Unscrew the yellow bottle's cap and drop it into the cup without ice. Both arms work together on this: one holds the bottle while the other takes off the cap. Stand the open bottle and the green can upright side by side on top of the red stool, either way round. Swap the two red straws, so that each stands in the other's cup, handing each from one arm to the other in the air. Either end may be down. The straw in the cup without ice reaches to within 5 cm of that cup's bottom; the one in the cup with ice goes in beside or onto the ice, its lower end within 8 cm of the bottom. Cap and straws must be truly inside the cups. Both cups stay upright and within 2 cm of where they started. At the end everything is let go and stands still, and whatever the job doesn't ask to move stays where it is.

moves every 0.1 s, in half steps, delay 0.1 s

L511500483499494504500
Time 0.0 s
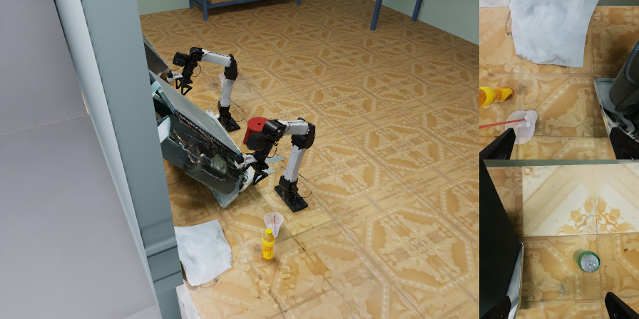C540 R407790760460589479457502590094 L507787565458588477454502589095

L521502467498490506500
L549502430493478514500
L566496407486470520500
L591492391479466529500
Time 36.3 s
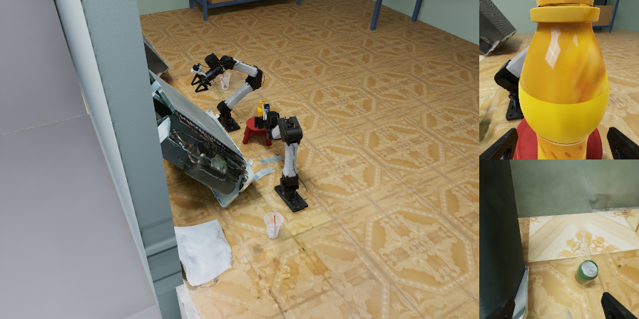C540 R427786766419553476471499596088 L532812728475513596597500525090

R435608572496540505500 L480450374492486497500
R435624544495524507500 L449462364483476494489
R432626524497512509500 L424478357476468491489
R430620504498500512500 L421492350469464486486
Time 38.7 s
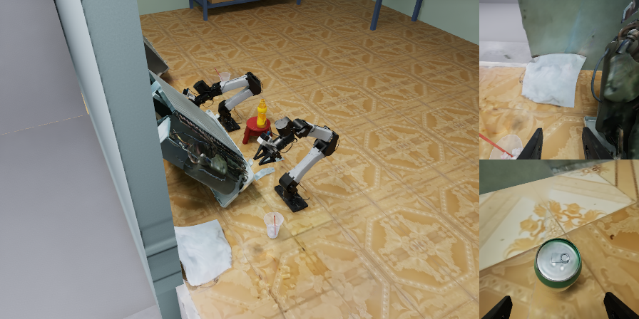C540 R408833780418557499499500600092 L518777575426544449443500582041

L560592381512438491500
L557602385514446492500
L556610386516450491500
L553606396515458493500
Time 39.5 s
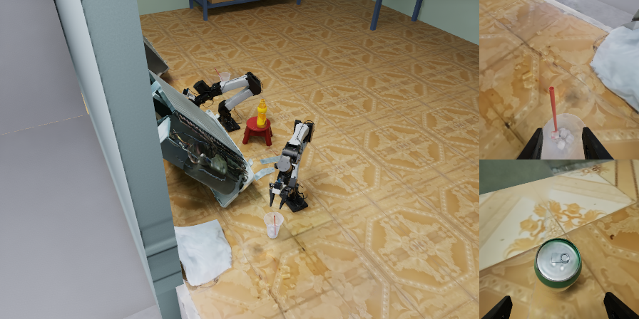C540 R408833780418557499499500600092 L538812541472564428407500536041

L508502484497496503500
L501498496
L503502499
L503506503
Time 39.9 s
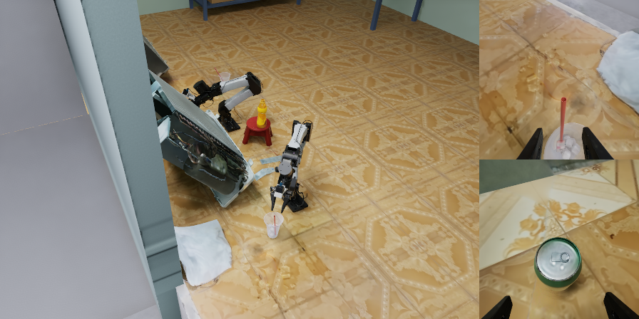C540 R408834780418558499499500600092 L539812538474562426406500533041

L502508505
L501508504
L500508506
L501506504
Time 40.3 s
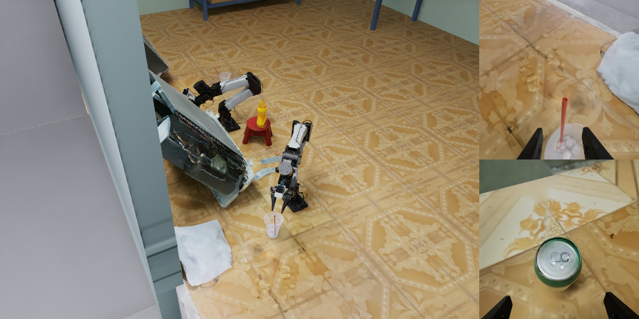C540 R408834780418558499499501600092 L539813537473562426406499533041

L501504504
L501502503
hold
L501502503
R489510500 L498510495503500499495
R480520501 L494516487503500499495
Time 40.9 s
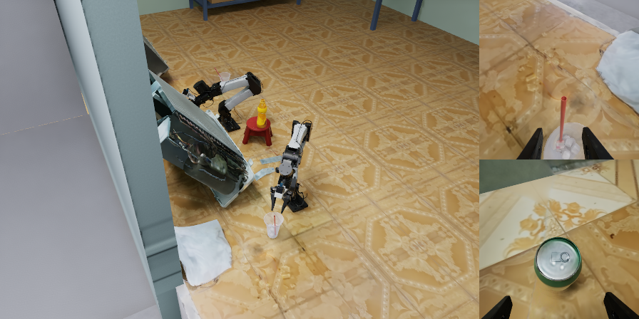C540 R408834780418558499499501600092 L539813538473562427406499534039

R463534502 L490524479503500499492
R449536500 L487526472498500499494
R437532498501498509495 L485524465496500501492
R430522498501498515495 L484518462493500502494
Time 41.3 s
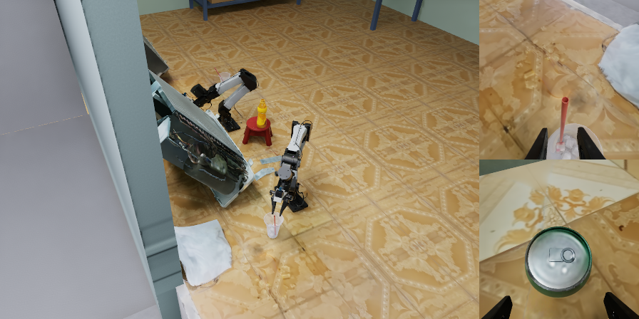C540 R405844780423564499499500600092 L538818536474565429406499534030

R432506499501498520492 L485508460490500503493
R437498498501498522495 L485504460490500503500
R449478499500498523491 L488498470491500501491
R465474498501498520491 L490494479493500502491
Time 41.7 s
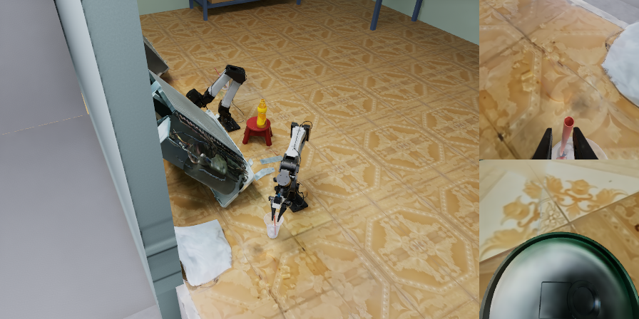C540 R399851780424565499499501600082 L537822532474566429406499534021

R477472498501498515491 L492490486493500502492
R485480499500498511491 L493492489493500502494
R489486500502498507491 L495494490496500501495
R490488498500498506491 L495494492496500501495
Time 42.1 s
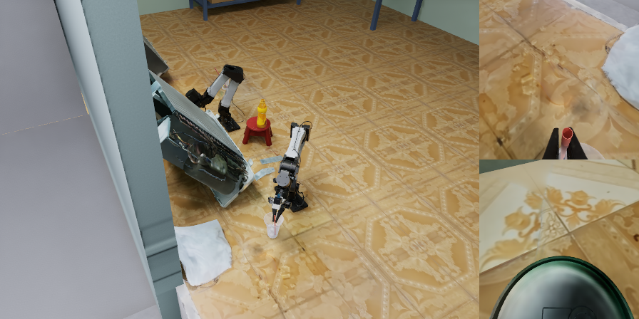C540 R396849780421561499499501600069 L536822531473564428406499534008

R492490499501498504491 L496496494497500501495
R494492498501498504491 L496496494
R494492498501498504495 L497496497
R494492500501498504495
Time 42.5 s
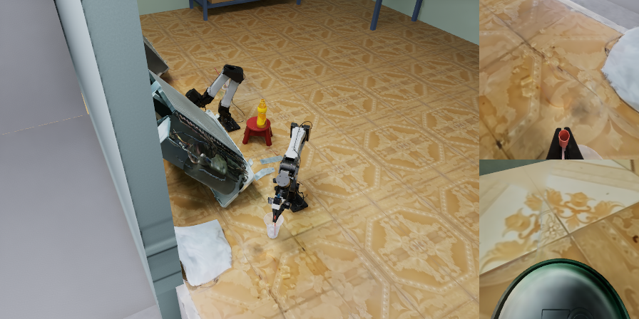C540 R396849780420560499499500600066 L536821530473563428406499534005

R494472498501498504495 L501492503505498498506
R494452498501500504506 L504488508512498496500
R497402497 L502464501512498496500
R493352495499498508500 L500442494510498497500
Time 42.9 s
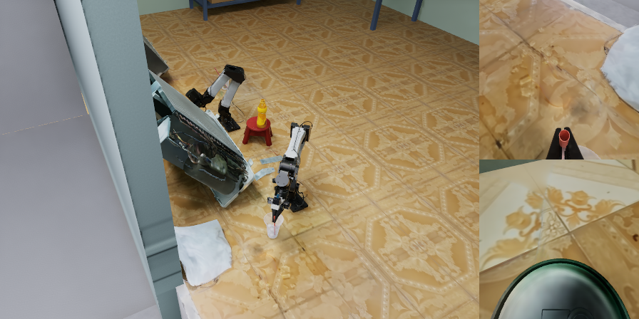C540 R397848780422562499499500600066 L535821530473565429406499535005

R500306487499496515500 L500432489508498496500
R518298479500492513500 L499434491508498496500
R554318464499486508500 L502440494510498495500
R576340455501482504500 L503444497512498496500
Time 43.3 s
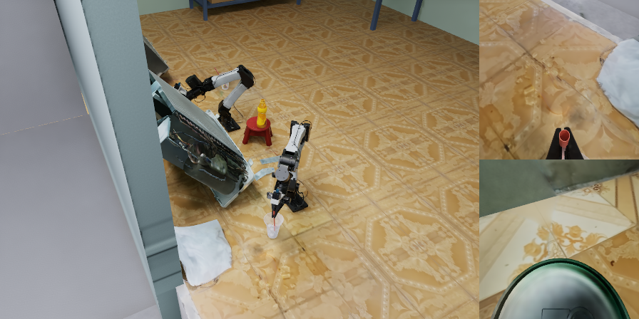C540 R396819778415553497496500600066 L534808526473565429406499535005

R589348454501480504500 L505426504514496497500
R592344457499478508500 L507408509515496495500
R593338461498478512500 L495380532503504499500
R597334461497476514500 L483368553493510502500
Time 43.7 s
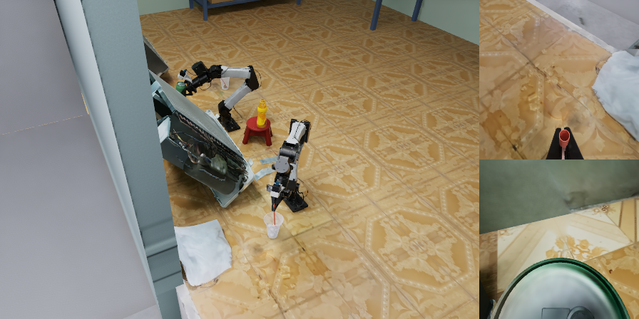C540 R407793770414549486484500599066 L533792523473565429406499535005

R601338450495466515500 L471380598487522506500
R605344445495460515500 L469388625481528510500
R612360432493448512500 L481398651481532512500
R614380420495436509500 L489400660481534512500
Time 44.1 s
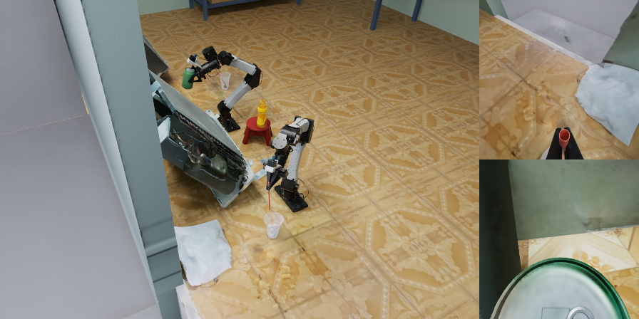C540 R423766761414539467464500593066 L526771535460554426412499547005

R614414416496428505500 L491410660485540512500
R613440418497424503500 L487422659488546510500
R615468425499424502500 L482440660494558506500
R615480431497424501500 L477452662496566505500
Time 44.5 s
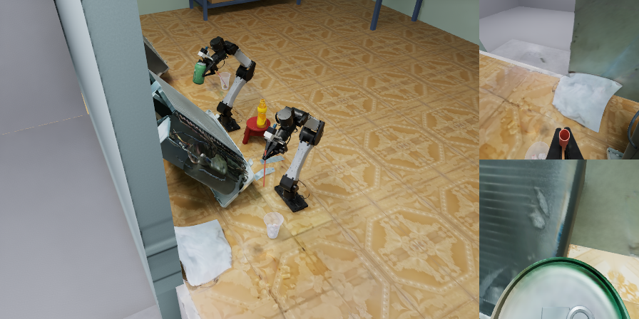C540 R442752744437536431426500567066 L522752562437538432427500568005

R617492442497426501500 L480472654499572502500
R615496454496428499500 L483484651503576499500
R621510465498428499500 L494496638503574497500
R629524474501426498500 L494500640501578496500
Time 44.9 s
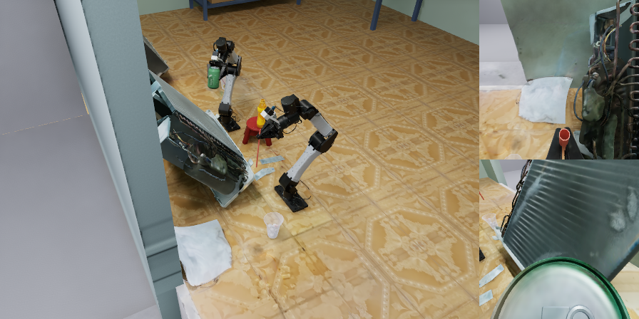C540 R463754734477540411403499525066 L516745587413533464462500593005

R638542489504422499500 L497510637502580494500
R635544502503426497500 L501510637499580496500
R631556516503432497500 L506512630499578497500
R630564522505432498500 L504514636499582497500
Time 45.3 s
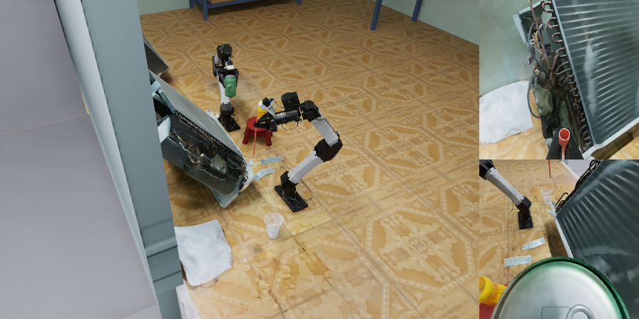C540 R488767732520550416403498475066 L513745610406534507507499600005

R626574533506434500500 L499520638499582497500
R620576539506438500500 L495518647500586500500
R613576552504442499500 L492520661499588502500
R608576561503442497500 L492522667501588503500
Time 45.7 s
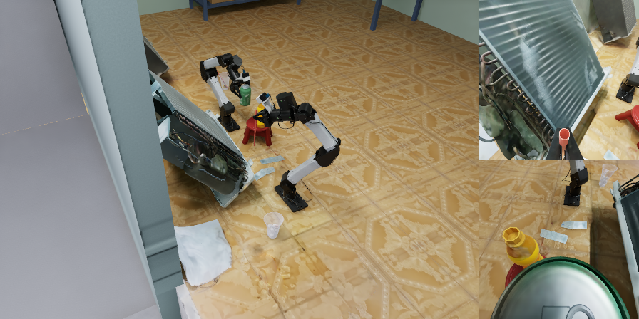C540 R510787739548563439422498437066 L513749632419536546549499587005

R583576552497456490500 L499522678502588505500
R563576538493470485500 L503520680504586508500
R541556517487484478500 L511516681505582508500
R527530501484494473500 L514516678507578509500
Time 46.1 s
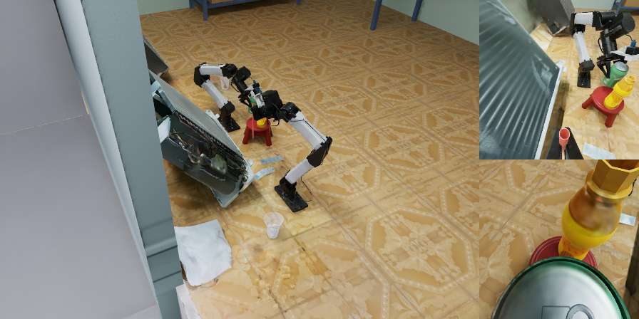C540 R522808750559569458443499418066 L512756660449539577583498556005

R521488489484502473500 L523512666509572510500
R520462486485504476500 L529514653510568508500
R518454485489504479500 L533500614510554508500
R516460487492504482500 L531490584510542508500
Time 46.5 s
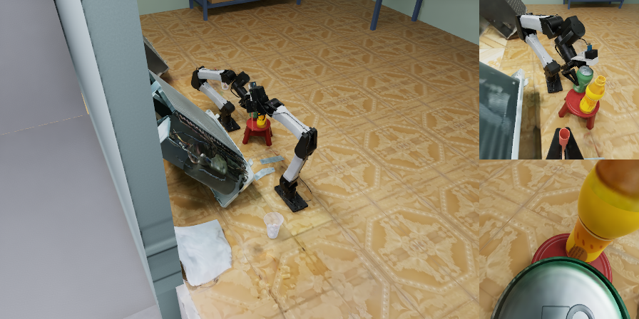C540 R523814750564564457445499417066 L513764688480540589597496523005

R510464489493504485500 L525472541511526510500
R508468490492504486500 L520464516511516510500
R507472492493504489500 L514466503510510508500
R505476493495504492500 L513472500507508505500
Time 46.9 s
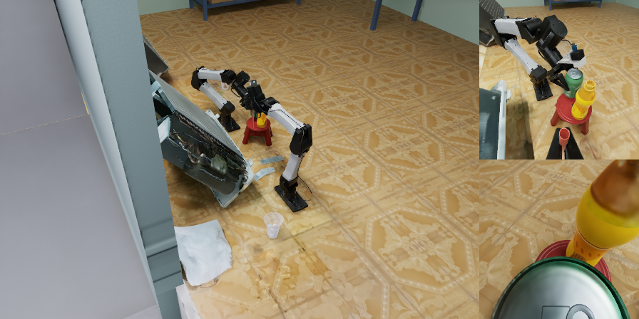C540 R524812750566561456444500417066 L515765696490538592599497512005

R501482496498502495500 L511476500507506505500
R501486498 L511478500505506504500
R500488500 L509484499504504501500
R500490500 L507488498
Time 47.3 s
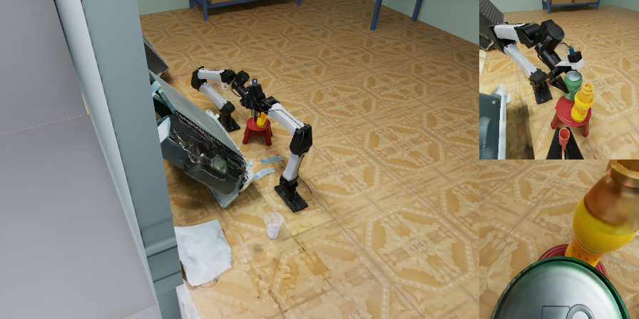C540 R525810749567559454443500418066 L516762696491536593600499510005

R500494500 L505496498
hold
hold
hold
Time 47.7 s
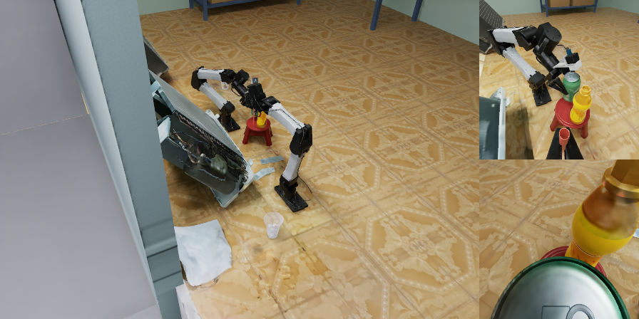C540 R525809749567558454443500418066 L516761696492535593600499509005

hold
R501512498
R501520496
R503532492
R506544489
R506552489
R505550491
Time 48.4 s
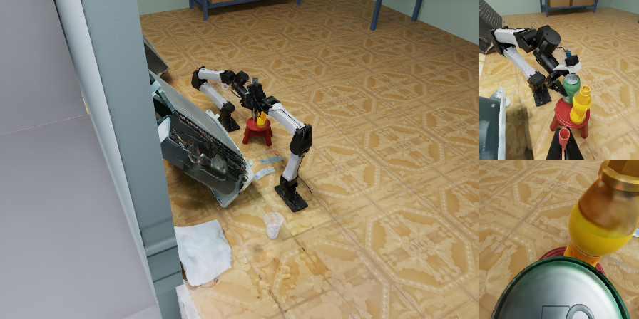C540 R525811747567558453443501418066 L516761696492535593600499509005

R506534496
R505524498
R504516499498498499522
R502516501500498500522
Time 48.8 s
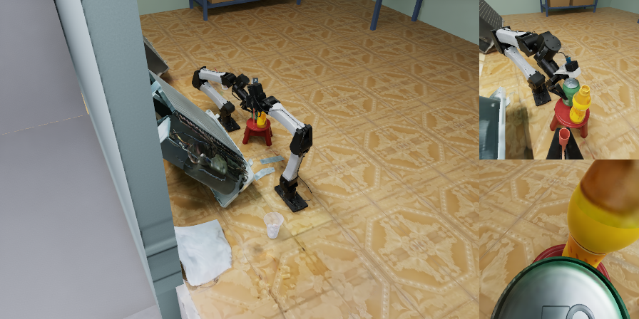C540 R525814746568557453443501418070 L517761696492535593600499509005

R497526503502498505513
R490546509508498514500
R477538517511498517500
R466520524510500514500
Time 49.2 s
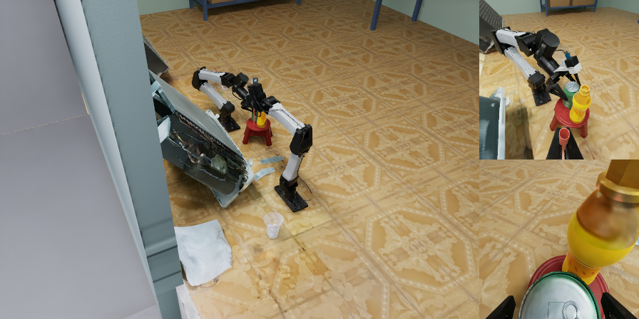C540 R527811746571552452443500418086 L517761695492535593600499509005

R446474536509500512500
R430434545505500508500
R437394528501504503495
R449386511499506502495
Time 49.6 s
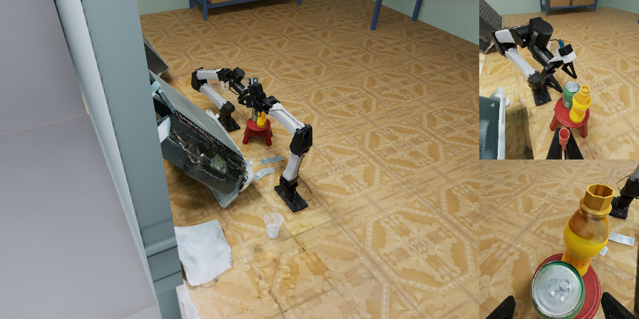C540 R521799749572548450443500418086 L517761695492535593600499509005

R473406464501506503491
R493426425503504503491
R499456387507500505491
R507464381504486499491
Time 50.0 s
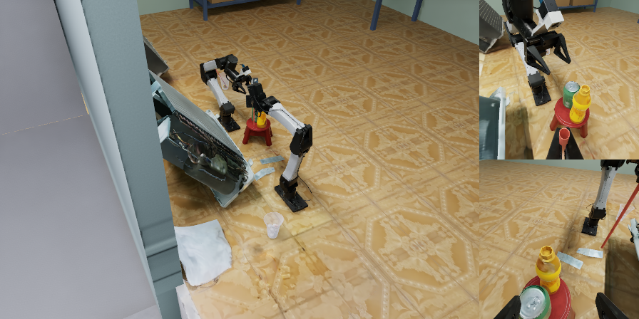C540 R513777738565541436431498428074 L517761695492535593600499509005

R498458378500480494491
R482450379493482489491
R481454382491484488491
R489464390491484488491
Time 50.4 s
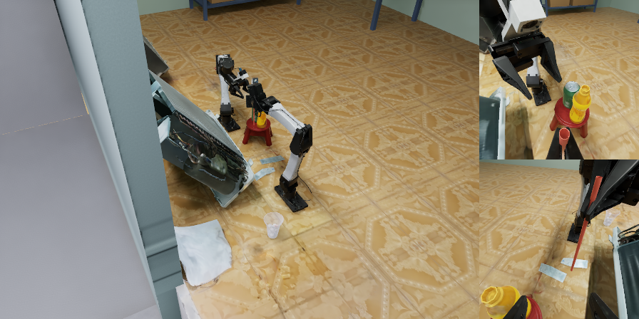C540 R508770713564540435429500430061 L517761695492535593600499509005

R515490423496484492491
R532504452499488496491
R531508484501490496491
R522510497503494497491
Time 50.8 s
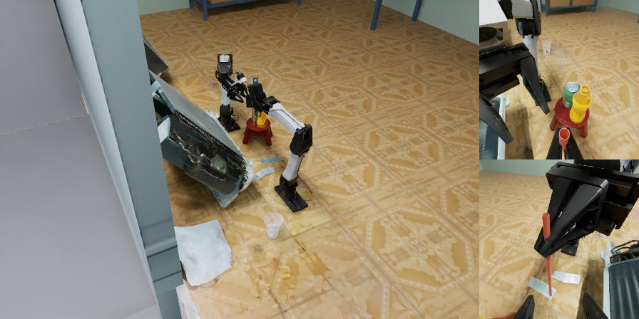C540 R508767698569535436432498426047 L517761695492535593600499509005

R509516499510498497492
R506522502513498498495
R506526502515498499500
R507526505515498499500
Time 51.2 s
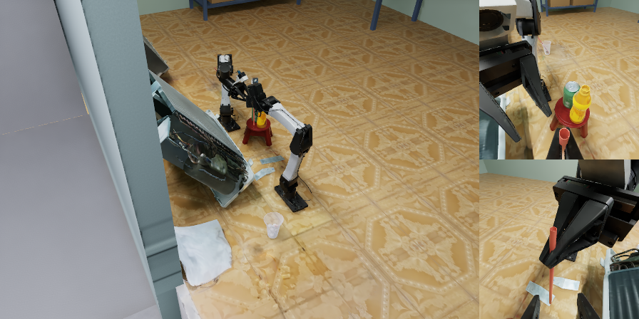C540 R509765698570532436433496426038 L516761695492535593600499509005

R507524505513498498500
R504518506511500498500
R502514505509500499500
R501512503
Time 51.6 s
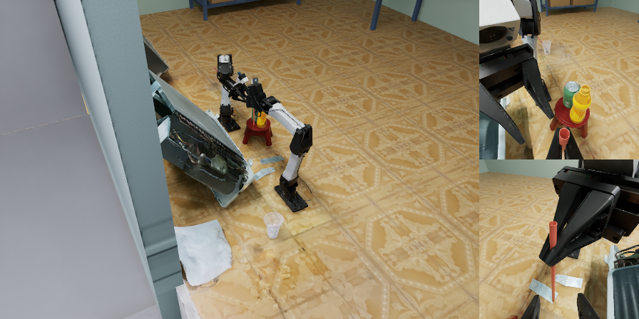C540 R510767698570535437433500425038 L516761695492535593600499509005

R501508503
R500504500
hold
hold
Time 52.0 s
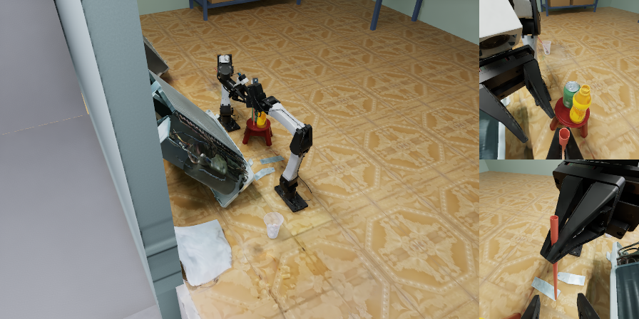C540 R510768698570536438434501425038 L516761695492535593600499509005

hold
R510506489500500500495
R522512480501500498495
R536518471501500498492
R540518461499504496492
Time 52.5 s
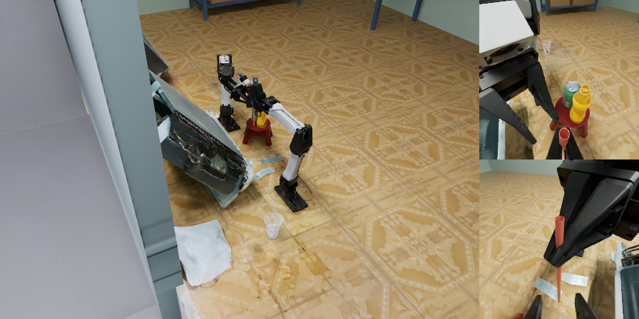C540 R513770698572537441435503424032 L516761695492536593600499509005

R537512458497506497492
R530508458495508496493
R516498468494508498492
R504492478494508498492
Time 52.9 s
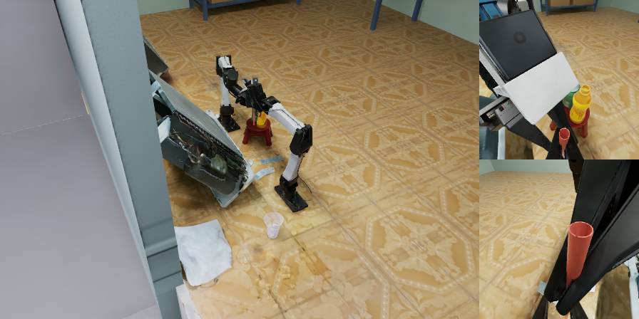C540 R520774694573537442436506423021 L517761695492536593600499509005

R497488486494506500492
R497488490494504500493
R498488493494502500494
R498488493494502500495
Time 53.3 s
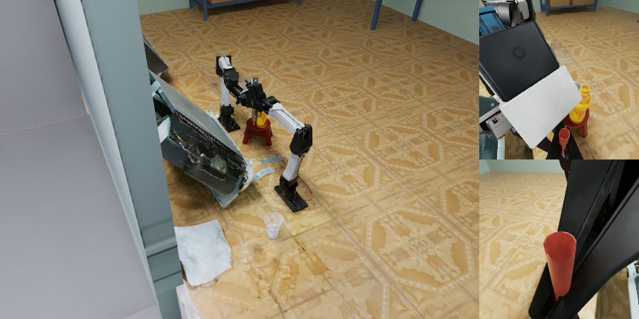C540 R520775692571537441434506425010 L517761696493536593600499508005

R499488496494502498495
R501488496494500498495
R499488497
R499490497
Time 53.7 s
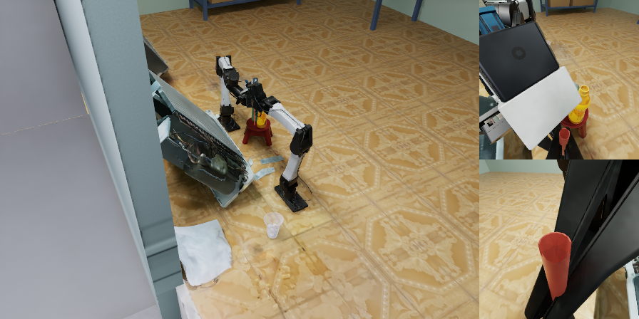C540 R520774692571537440434506425005 L517761696493535593600498509005

R499490497
R499490497496500499506
R499492497
R499492497
R501492498
R501492498
R501492498
R501492498
R503492499
R503492499
R501492498
R501492498
R501492498
R501492498
R501494498 L497502501499500502534
R501494498 L498502499499500502534
R501504504 L500502500501500498520
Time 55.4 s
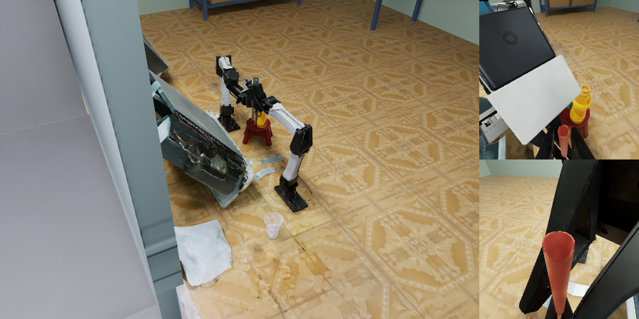C540 R520772691571534439434504425005 L517761696493535593600500507028

R500510506 L496504499499496496500
R485504518 L497498480498496493500
R471498528 L497490461498496493500
R437478556506508502500 L502508437498496493500
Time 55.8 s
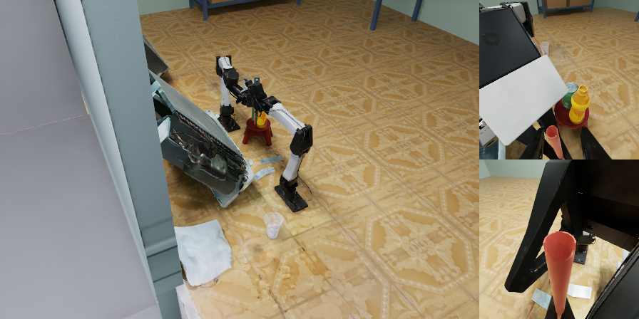C540 R520772691571534439434504425005 L517761695493535593600501507038

R409460582503516503500 L513522417
R384444602508538503500 L528534436503506497500
R374450612516554504500 L535534464506510500500
R375466610525570501500 L529512491508512501500
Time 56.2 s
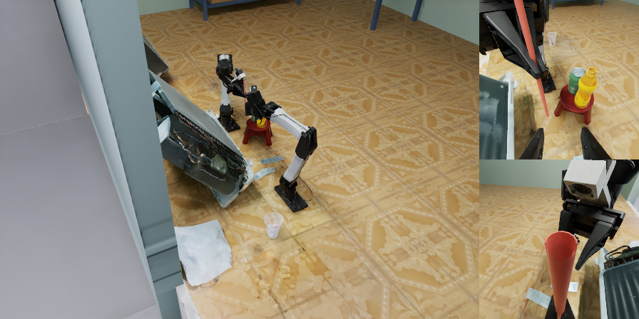C540 R505758700563527427424499434005 L515768684489539591599498513038

R371486602534582495500 L519492501510510502500
R368510588539590491500 L516468502513508505500
R361524577541596487500 L516466502513508505500
R356536569540598485500 L516470502511508504500
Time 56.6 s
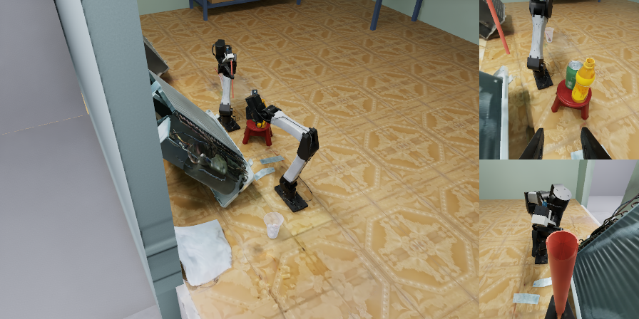C540 R487742717533523408406500466005 L516772684491540591599498511038

R353546564538600484500 L517472500511508504500
R354550568534600483500 L515474499509506503500
R358546574528598482500 L511480498508504503500
R361546583524598481500 L507490498
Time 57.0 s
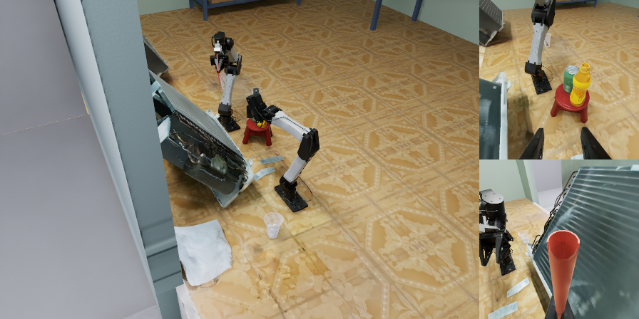C540 R466738726489526404401507513005 L518769684493536593600499508038

R367548590522598480500
R377548598520596480500 L497504501
R384550602518594481500 L497506501
R391552613516594480500 L498504499
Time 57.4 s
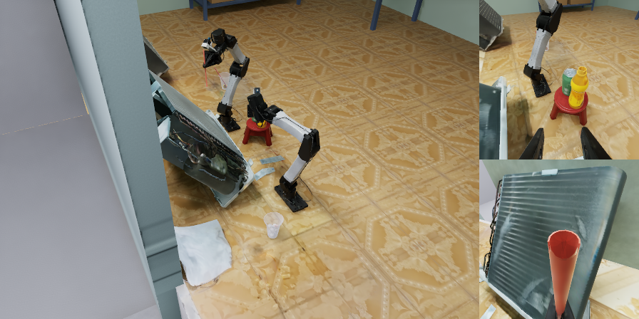C540 R446737739446528420420513559005 L518768684493535594600500507038

R399554621512592479500 L498504499
R410554631510590478500 L498504499
R420556633506588477500 L498504499
R430560634504582476500 L498504499
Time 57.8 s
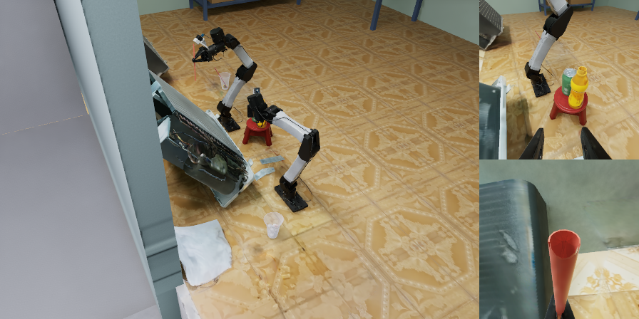C540 R430738759414529459461515591005 L518768684493535594600500507038

R431566637501580475500 L498502499
R436566653498582476500 L498502499
R441566662493578478500
R454568668492574480500
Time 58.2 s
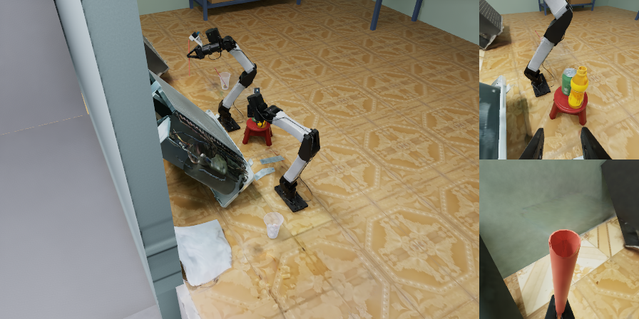C540 R420742784406533503509518598005 L518768684494535594600500507038

R464568670489568483500
R479566669488562485500
R491566671488558487500
R504566672490554488500
